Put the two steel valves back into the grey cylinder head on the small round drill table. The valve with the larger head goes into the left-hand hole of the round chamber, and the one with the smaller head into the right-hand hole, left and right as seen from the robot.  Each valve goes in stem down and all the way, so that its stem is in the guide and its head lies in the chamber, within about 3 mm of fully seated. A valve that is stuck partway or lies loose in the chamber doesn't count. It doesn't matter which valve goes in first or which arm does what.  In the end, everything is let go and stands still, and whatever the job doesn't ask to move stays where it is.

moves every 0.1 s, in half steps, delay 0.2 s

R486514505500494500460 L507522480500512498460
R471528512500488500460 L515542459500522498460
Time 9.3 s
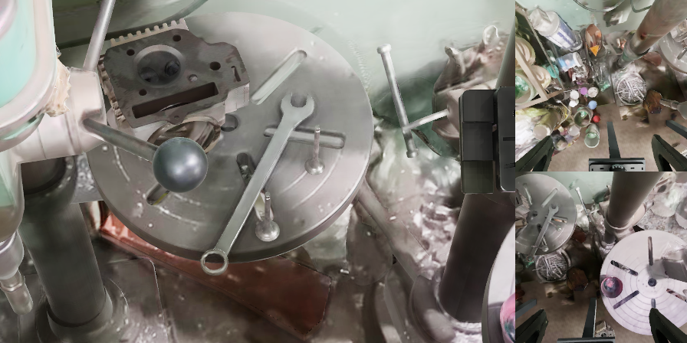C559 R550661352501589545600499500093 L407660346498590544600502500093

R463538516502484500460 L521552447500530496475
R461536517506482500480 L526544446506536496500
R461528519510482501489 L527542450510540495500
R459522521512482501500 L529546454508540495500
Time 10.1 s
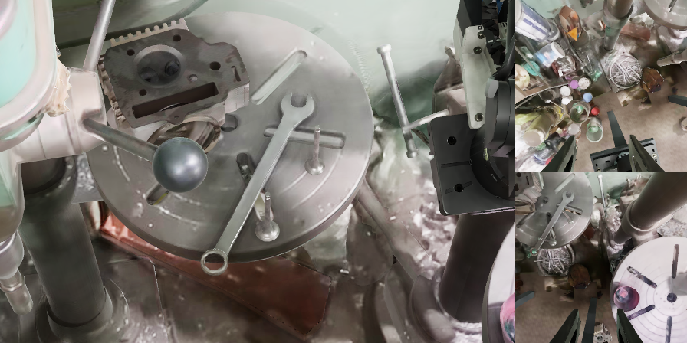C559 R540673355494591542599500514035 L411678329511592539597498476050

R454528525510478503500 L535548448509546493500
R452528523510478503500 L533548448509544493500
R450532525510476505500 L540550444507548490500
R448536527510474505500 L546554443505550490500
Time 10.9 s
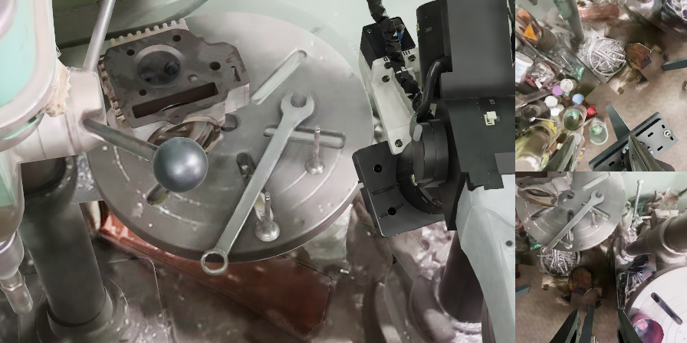C559 R527686360485589542594499534035 L418696313528590532582495442050

R452538525506476504500 L572520495515536483500
R450536525506476504500 L580514507519534481500
R452534523506478504500 L578514509517528481500
R448540523504476504500 L577510513515522479500
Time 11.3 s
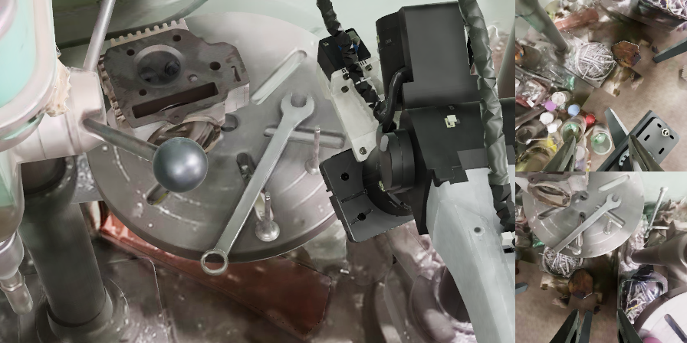C559 R522691362481589541591500542035 L425702309536588530570496429050

R453538521504478504500 L571508519513518479500
R453536521504478506500 L573508519513518479500
R463526516504482506500 L551502517509508483500
R469520512504484504500 L543498519509504483500
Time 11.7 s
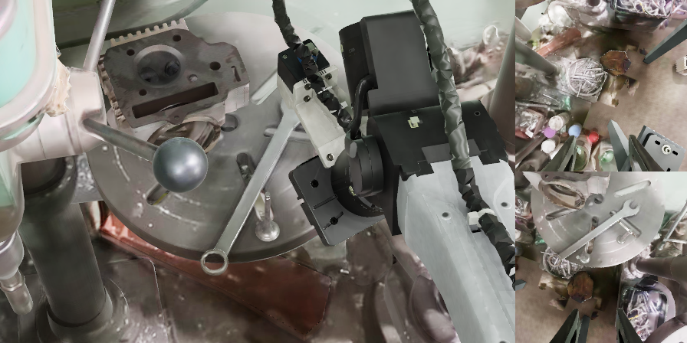C559 R515698366477589540586499551035 L439706310548584527551499414050

R469518510504486504500 L537496516509504485500
R469520508504486504500 L539500511507508484500
R472524506502486504500 L538498508507508486500
R476520506500488504500 L534498508505506486500
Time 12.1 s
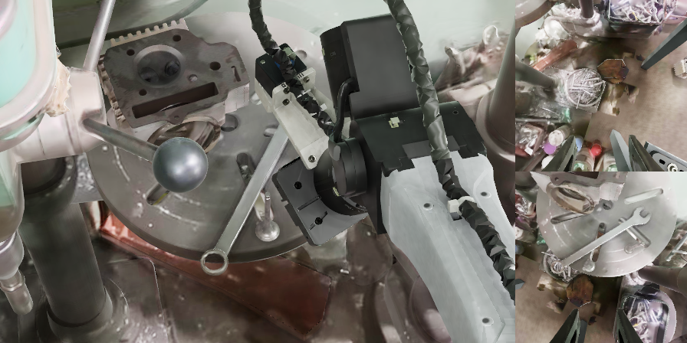C559 R511701368474588540583499556035 L444708312553580528546500411050

R476516506500488504500 L530496508505506488500
R478514505500488504500 L528498506505506488500
R478512503502488504500 L528498506505506488500
R478512503502490504500 L526500504503506490500
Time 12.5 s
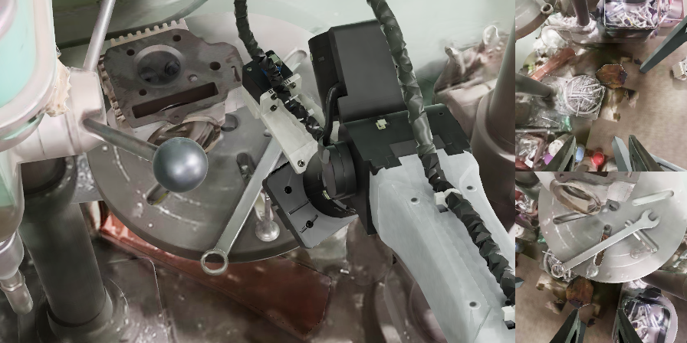C559 R509704369472588539581499559035 L448709313556578527542501409050

R480510501502492504500 L520496503503504490500
R484510499500492504500 L514496503501502492500
R488508497498494504500 L510496501499500492500
R488508497498494504500 L510498499498500494500
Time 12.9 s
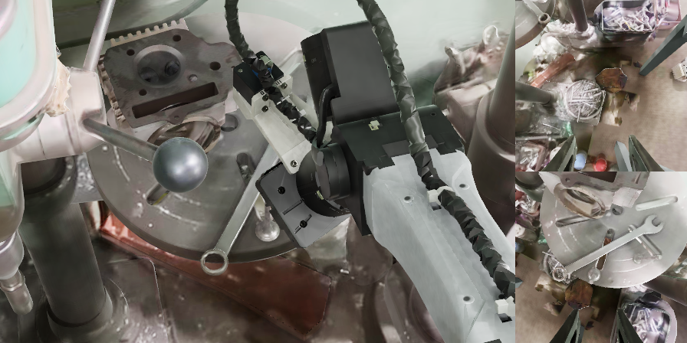C559 R508705369471587539579499561035 L451709313558577527540503408050

R488508497498494504500 L508498497496502494500
R490508497498494504500 L508498497496502494500
R490506497 L506498496498502494500
R494504498 L506498496
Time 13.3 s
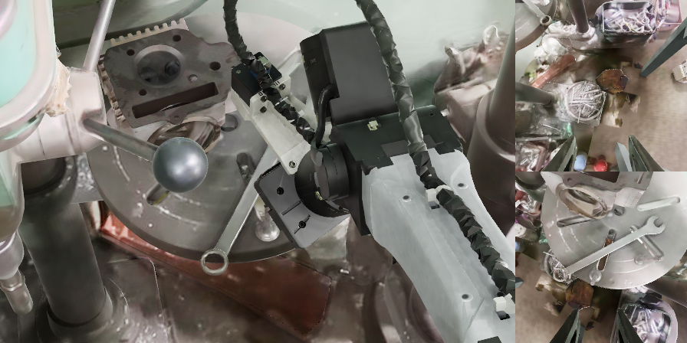C559 R507705369470587539579500562035 L451709314559576528540502408050

R496502498 L504498498
hold
hold
hold
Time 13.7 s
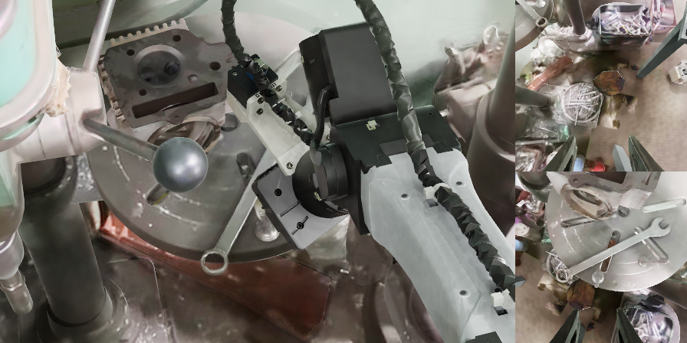C559 R506706369469587538578501563035 L452709313561575526539501408050

hold
hold
hold
hold
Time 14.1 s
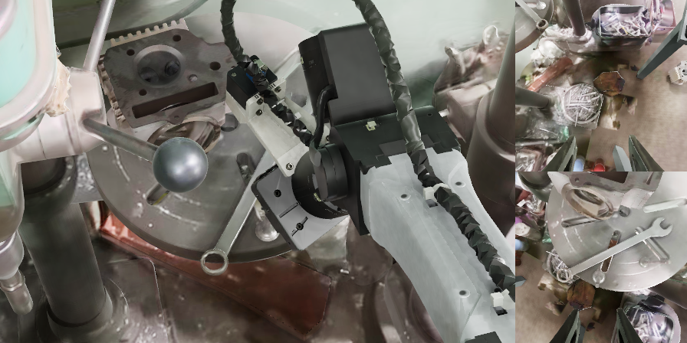C559 R506706369468587537577501563035 L452708313561575526539501408050

R493514508500500498491
R489526511500502500491
R487532515500502500495
R491528515
R493516520
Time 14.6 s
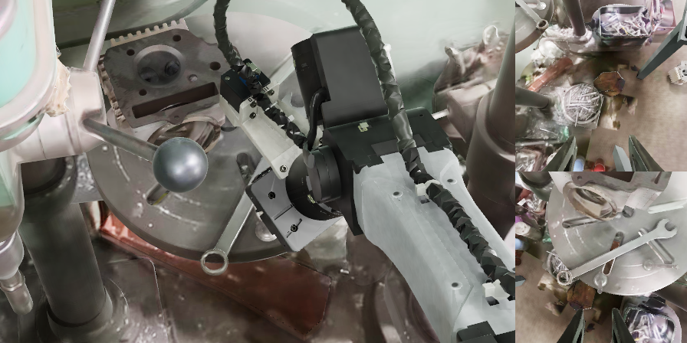C559 R504709369468588536577501564027 L452708313561575526539501408050

R495510518504506500500
R495510516504506500500
R497512514502506498500
R499514514502506498500
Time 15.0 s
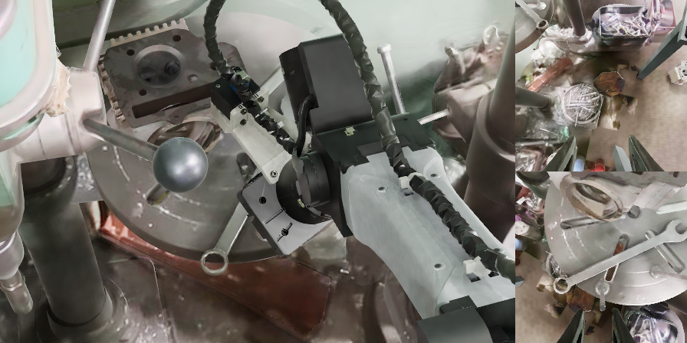C559 R503712371467587536576501565027 L452708313561575526539501408050

R501512514502506498500
R503508510502506498500
R503502508502506498500
R506500506500506498500
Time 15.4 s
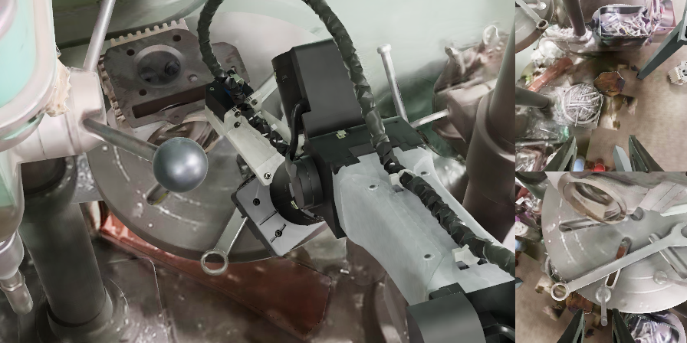C559 R501714372467587536576501565027 L452708313561575526539501408050

R506500506500508498500
R508500507500508498500
R508498507500506498500
R506498504
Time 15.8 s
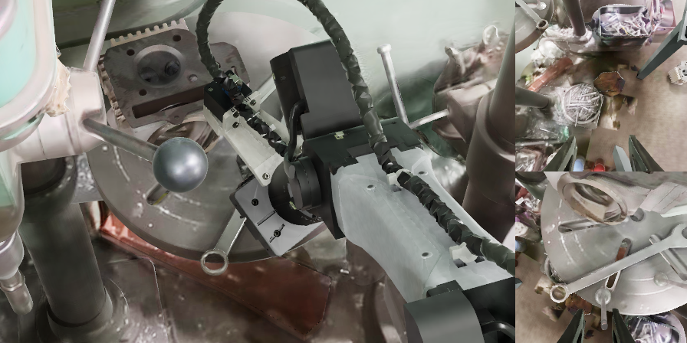C559 R501715372467587537576501566027 L452708313561575526539501408050

R504498504
R502498504
R502496504
R500496504
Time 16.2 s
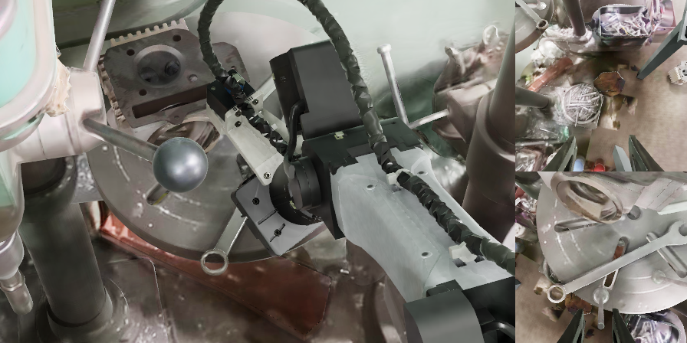C559 R502715373469587537577500564027 L452708313561575526539501408050

R500496502
R500496504
R500496502
R500496502
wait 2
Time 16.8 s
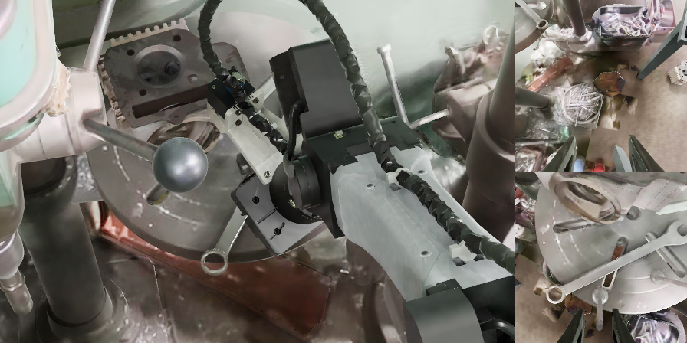C559 R502715373469587537577500563027 L452708313561575526539501408050

R500498500500500500474 L528510504504512496500
R500498500500500500474 L558518508511524493500
R500498500500500500490 L559520510511524493500
R500502496 L565514522515522489500
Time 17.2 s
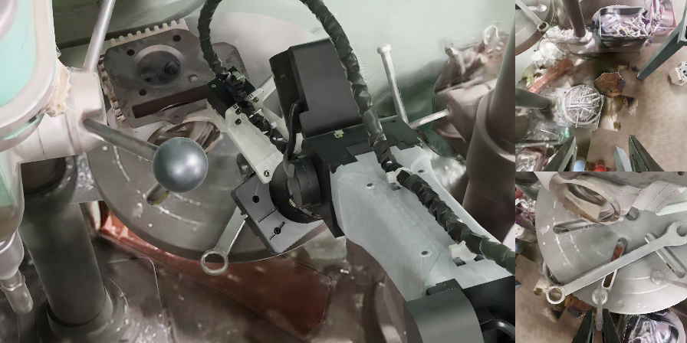C559 R502715373469587538577500563007 L454709313563574525536502407050

R500502496 L572502539523522483500
R503478488504496506500 L583490550532512476500
R505452480507492511497 L587478556538500470500
R511434461515486517497 L582456567544486465500
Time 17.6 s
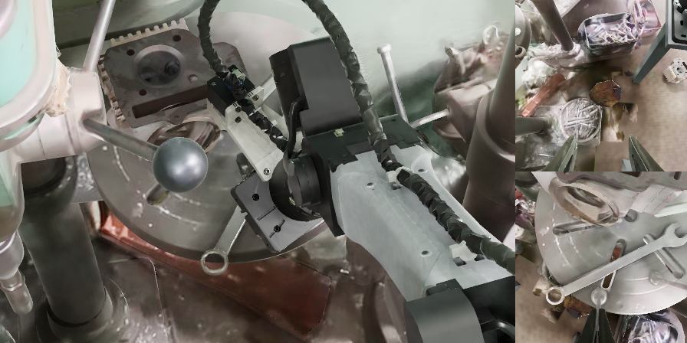C559 R502715373469587538577500563004 L464713314569570519522505403050

R518422441521480521497 L577438579547478461500
R512444447517482517497 L556442570536480470500
R505454448517478519497 L552444570534478470500
R503462448517474521497 L556442568538478468500
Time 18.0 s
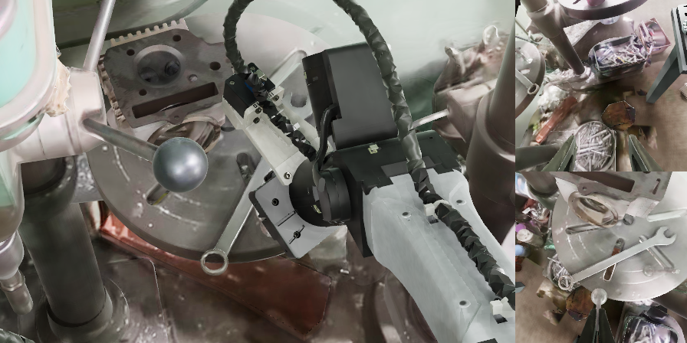C559 R505706369462582542575501566004 L476710320577556530524518405050

R505474458513478517497 L545450553532484472500
R503460458519474519497 L546442557534482470500
R499454452521470521497 L552430564540480465500
R499468456515474517497 L543442551534484470500
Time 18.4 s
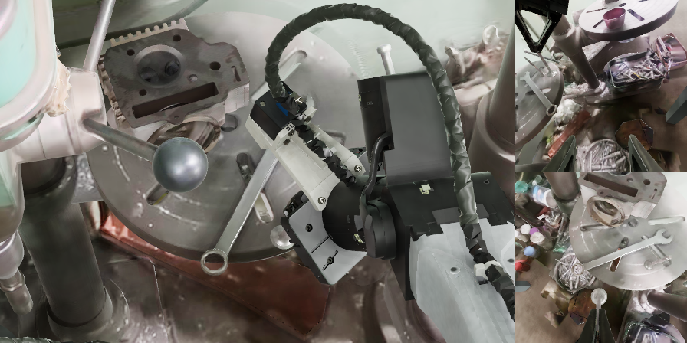C559 R507701363453576544570503571004 L483707327580545541532526409050

R499464452517472519497 L545438551536482468500
R498462446517468521497 L548422557541480463500
R504460436518466525497 L560420564545480459500
R502454434520464525497 L562412568547478457500
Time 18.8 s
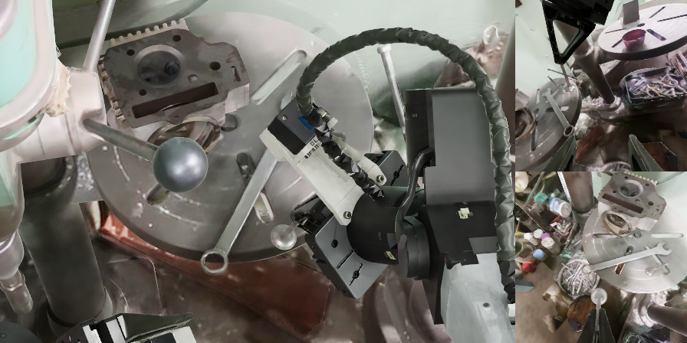C559 R509695358443568545563502577004 L490704334580531551541534415050

R492466443517468521497 L548400557543482459500
R485482457509474515497 L543404549534488466500
R482492469505482510497 L535424542526492476500
R485496477503488508497 L538452539517494485500
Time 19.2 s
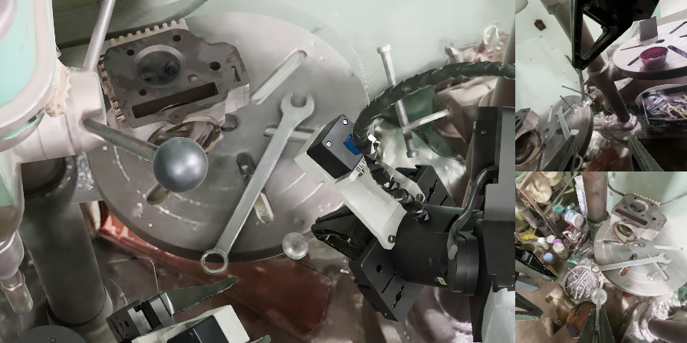C559 R512690352432559543555501584004 L499700341579514559550540423050

R489496483504492506497 L532476530511496493500
R491498483502494506497 L527486524506496496500
R493498486502494506497 L523486520506498496500
R495498488502496504497 L523490518506498496500
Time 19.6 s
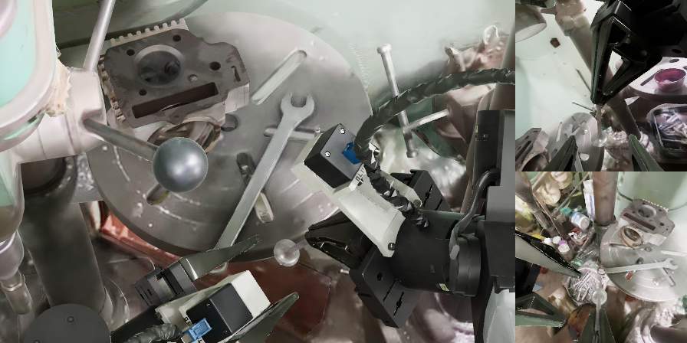C559 R511689351429558541551501586004 L503694346579505561555541427050

R496496494 L521494517
R498498496 L521494515
L521490515506498498500
L519490515
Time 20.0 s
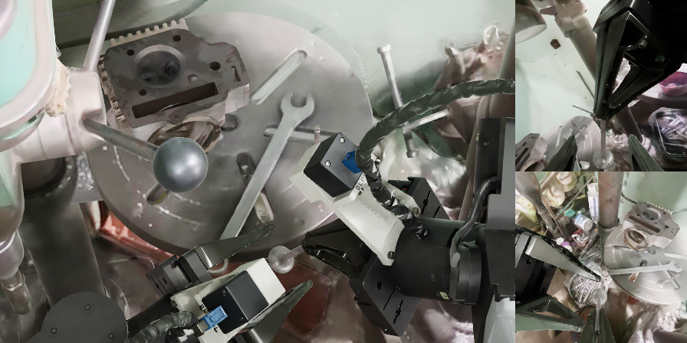C559 R510689349427556540549501587004 L506694349579504562555541427050

L513496511
L510500507
L508500505
L508498505
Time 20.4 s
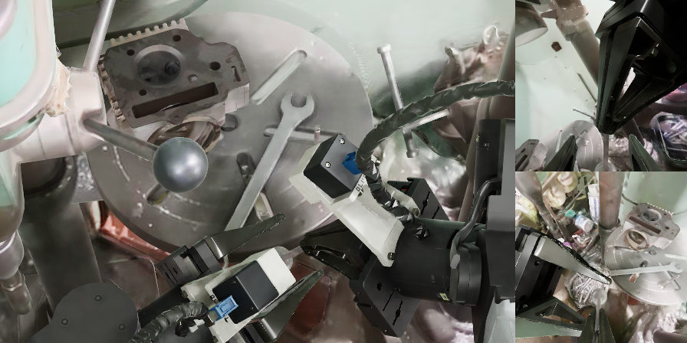C559 R510689349427555540549501587004 L508693350579502562556541428050

L508498505
L508498505
L506498504
L502498502
L500496502
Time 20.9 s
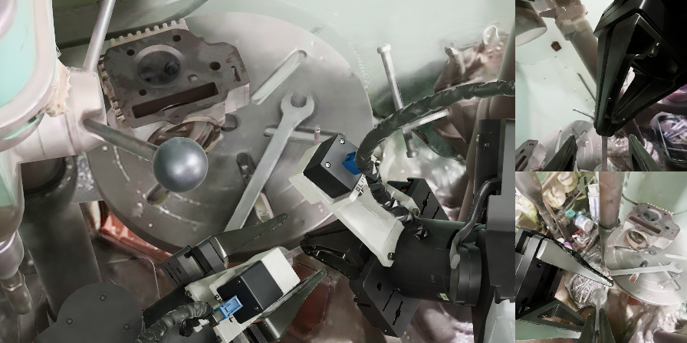C559 R510689349427555540549501587004 L509693351579502562556541428050

L500496500
L500496500
hold
hold
